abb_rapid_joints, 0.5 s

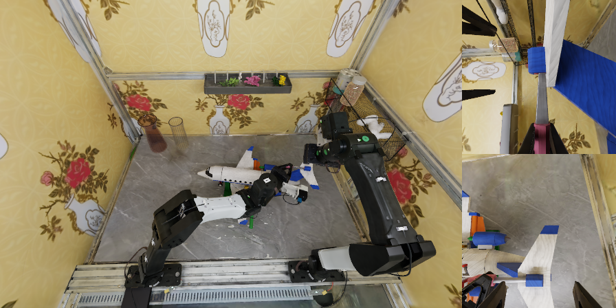R joints 5 80 97 -77 7 13, 311 -296 312, 51 -8 -86, -17 -99 -1, 65. L joints -64 119 81 36 -20 91, 314 -217 252, 72 -70 -3, 1 5 -100, 13. Camera -109 17 849, 64 -1 -77, -2 -100 0
T_ROB_R: MoveAbsJ [5.5,80.1,96.9,-77.0,7.1,13.1], vmax, fine, tool0;
T_ROB_R: g_MoveTo 65.0;
T_ROB_L: MoveAbsJ [-64.2,119.2,80.7,35.9,-20.1,91.1], vmax, fine, tool0;
T_ROB_L: g_MoveTo 13.4;

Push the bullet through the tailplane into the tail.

T_ROB_R: g_MoveTo 65.4;
T_ROB_L: MoveAbsJ [-64.6,120.2,82.4,35.2,-20.6,91.7], vmax, fine, tool0;
T_ROB_L: g_MoveTo 8.7;
